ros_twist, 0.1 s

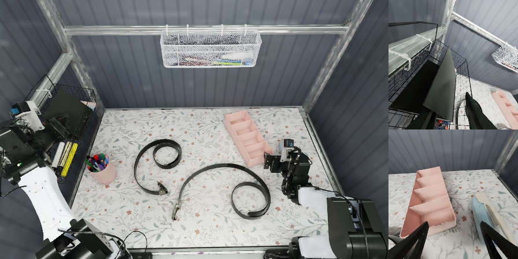R 384 -308 97, 91 3 -42, 1 -100 -4, 94. L 365 485 365, 97 -2 -25, 8 -92 39, 46. Camera -111 44 898, 62 0 -78, -1 -100 -1

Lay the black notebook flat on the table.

right_twist: {linear: {x: 0.000, y: 0.000, z: 0.000}, angular: {x: 0.00, y: 0.00, z: 0.00}}
right_gripper: {position: 0.094}
left_twist: {linear: {x: 0.063, y: 0.021, z: -0.003}, angular: {x: 0.01, y: -0.15, z: 0.03}}
left_gripper: {position: 0.030}
